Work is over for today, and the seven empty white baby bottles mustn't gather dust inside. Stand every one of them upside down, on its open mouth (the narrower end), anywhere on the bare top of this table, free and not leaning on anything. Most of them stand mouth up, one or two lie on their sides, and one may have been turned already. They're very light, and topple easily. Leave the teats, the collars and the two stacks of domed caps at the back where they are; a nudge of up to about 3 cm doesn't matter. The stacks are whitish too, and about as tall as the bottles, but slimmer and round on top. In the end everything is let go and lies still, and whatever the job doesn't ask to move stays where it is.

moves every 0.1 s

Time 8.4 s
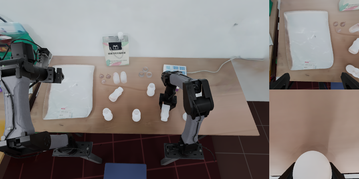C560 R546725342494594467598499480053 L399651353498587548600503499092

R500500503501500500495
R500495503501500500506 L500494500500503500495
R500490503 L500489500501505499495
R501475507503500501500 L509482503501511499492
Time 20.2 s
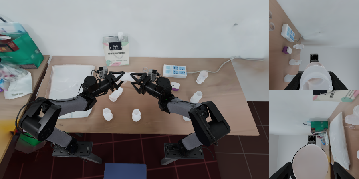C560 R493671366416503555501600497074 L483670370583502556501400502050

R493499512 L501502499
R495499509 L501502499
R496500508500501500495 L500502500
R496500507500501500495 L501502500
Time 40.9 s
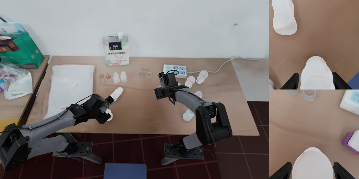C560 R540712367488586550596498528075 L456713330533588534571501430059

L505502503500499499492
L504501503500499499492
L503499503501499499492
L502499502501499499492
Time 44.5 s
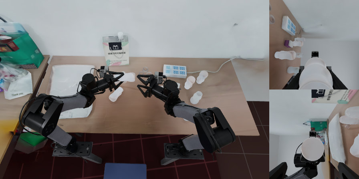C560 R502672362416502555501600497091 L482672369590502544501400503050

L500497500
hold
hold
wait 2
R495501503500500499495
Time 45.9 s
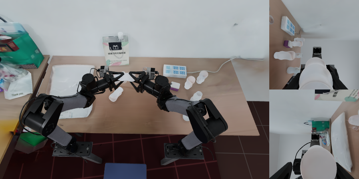C560 R491669368416501553500600499073 L482672370590502544501400502050

R495509510498502497500
R496509509498501497495
R497507509499501497495
R497507508499501497492
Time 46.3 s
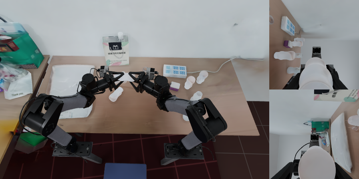C560 R490670368416501554500600498067 L482672370590502544501400502050

R497507508499501497492
R498507507499501497492
R498504504499500498492
R499503502499500499492
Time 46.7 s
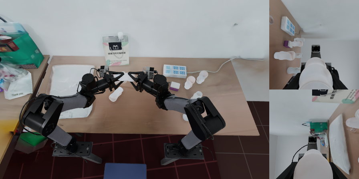C560 R489671370416503555503600498056 L482672370590501544501400502050

R500502500499500500492
R500500500500500500492
R500500500500500500492
R500500500500500500495
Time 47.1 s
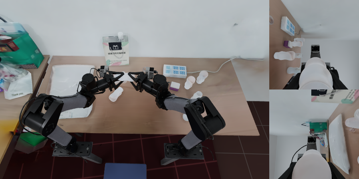C560 R489672370416504555503600497053 L482672370590501544501400502050

R500500500500500500495
R500500500500500500506 L500500500500500500533
L500500500500500500533
L500500500500500500519
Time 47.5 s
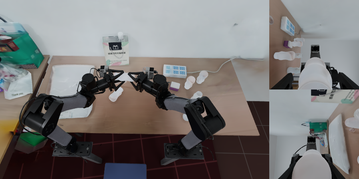C560 R489672370416504555503600497053 L482672370590501544501400501082

hold
R503500497 L496501498
R507500495501499499500 L491501496
R514504492502497492500 L484505492502500505500
R519508488503495486500 L477508488505501509500
R523512486505492477500 L476518486509503518500
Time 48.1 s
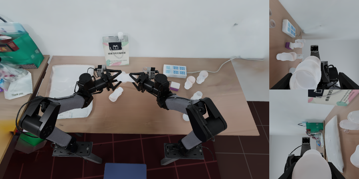C560 R491674370417509555509600498053 L479671369589502545503400498082

R522514484507488471500 L479528485512505525500
R519521485507485464500 L484539487514506531495
R518524486507484461500 L487543488516506535495
R518526484507483459500 L488543490518506537492
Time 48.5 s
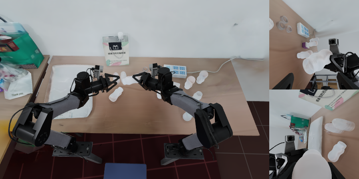C560 R498678370419534549543589510053 L473679367587522544532407481077

R520528481506482459500 L487539492520506538495
R523528482506483458500 L486538494521505539500
R526529484506485458500 L484538496522504540500
R528532486506486457500 L485538495522504540500
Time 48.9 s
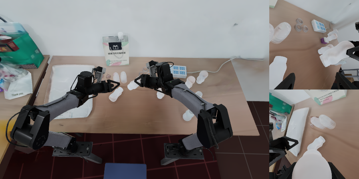C560 R503683368431558542571565527053 L470689365578543545560430462073

R528536487505486456500 L484537495522504540500
R528538487504487455500 L482535497522504540500
R527537487505487456500 L481534498523503540500
R525534489504488460500 L480531499521503537500
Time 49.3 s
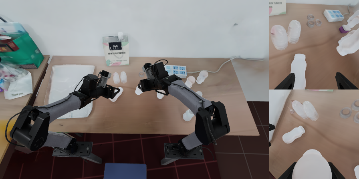C560 R509692366453579540586529542053 L468698365563558552577466445073

R524531493504490465500 L480530498518502534500
R520525496503494474500 L480528497513500527500
R516520497502496481500 L482525496508499521500
R511514497501498488500 L485520496505498514500
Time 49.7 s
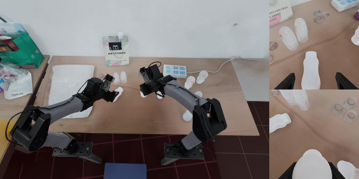C560 R513698365470586542586505550053 L465702365550563560580494440073

R509513496499499492500 L488516496502498510500
R507511495498500495500 L491514495500498507500
R506510494498500496500 L493512495500499505500
R505509494497501497500 L494512494499499503500
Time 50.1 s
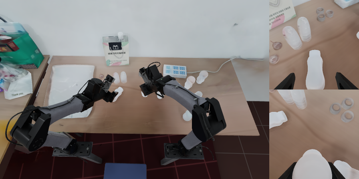C560 R514699366474586543586500551053 L464703365546564562580500440073

R504509493497501498500 L495512494498499503500
R504509493497501498500 L496509495
R504509493497501499500 L498504498
R503508493497501499500 L498503499
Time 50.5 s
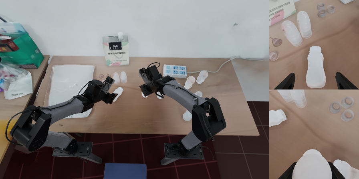C560 R514700365475587543586500551053 L463706364544566561581501441073

R503506495 L499502499
R501502497
R501501499
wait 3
R500509500501500500500 L501506500
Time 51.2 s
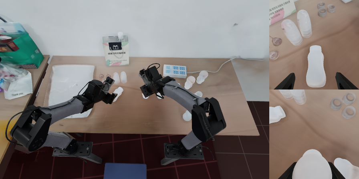C560 R515701364476588541586500551053 L462706364544566561581501441073

R500518501503500500500 L501512500
R499525504505500500500 L502526500
R495523510508500501500 L503539502
R492513515509500503500 L503543503
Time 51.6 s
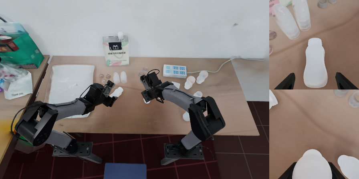C560 R516711361478589540586498551053 L462717362543569558580500441073

R492504516509500503500 L504537505502500497500
R495503512506500502500 L506519509505500496500
R496503508504500501500 L507506511506499495500
R497503506 L507497510506499495495
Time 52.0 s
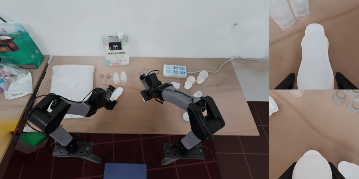C560 R515711364476587544586498551053 L462725362543568559580500440072

R498503505 L505496508504499496495
R498503505502500501524 L503499504502499498492
R498503505502500501524 L502502503500499499492
R498501504502500500515 L501503502500499499492
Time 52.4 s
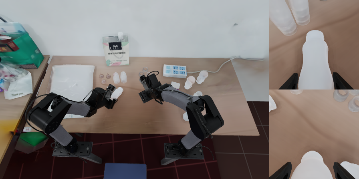C560 R515713363477587543586498551075 L463724363545566561580501440061

R497495506 L501503501499499499492
R497493506503500501500 L501503501499499499492
R497494504 L501501501500500499492
R498495503 L501500501500500499492
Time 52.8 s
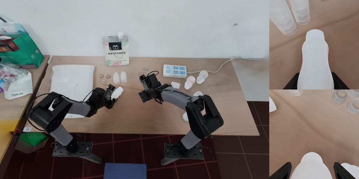C560 R515713364477586545586497551076 L463725364545565561581500441053

R498496502 L500500500500500500495
R499496502 L500501500499500500495
R499492502 L500495500499501501506
R499488502 L500490500499502503500
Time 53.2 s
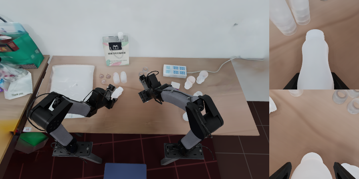C560 R515713364476586545586497551076 L463725364545565561581500441053

R500476501 L498481499497506508500
R503466499 L497472498496509514500
R515462491 L494467497495515522500
R526460484 L491470494493520529500
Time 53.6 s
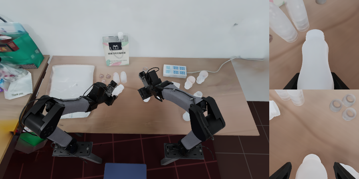C560 R515704366475585547586497550076 L464716366542571557576508435053

R542470473497499499495 L484481488490524536500
R554479469496499499495 L478489482487526540500
R560490461494498499495 L474493479486526543500
R560501453492495499500 L471496478485527544500
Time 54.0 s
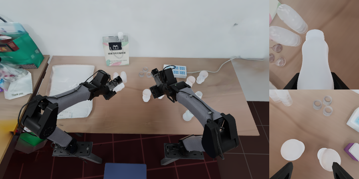C560 R533694362478583552589495545071 L462708367528585545555524420053

R556504450491494500500 L471499476484527546500
R553503449491493500500 L469497475483527546500
R549502448492491501500 L469492476484527546500
R546503447492491502500 L467489477484527545500
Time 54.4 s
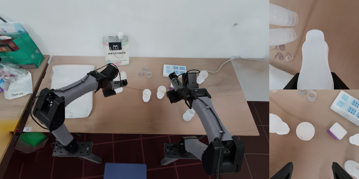C560 R555692353482584551591494542070 L460705366502595532523531408053

R542504444492490503500 L465487477484527546500
R537504442492489504500 L464485478484527546500
R529508443492488505500 L464484479484526546500
R521510447493487506500 L464482480484526546500
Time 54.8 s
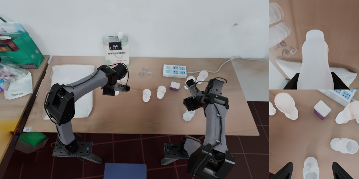C560 R575692340485587548592494540070 L456702364474593527490525404053

R506513458495486507500 L466487481485523543500
R496516468497487507500 L467491483486521539500
R486518479497488508500 L470495485488516532500
R482519485497491509500 L475495488489512525500
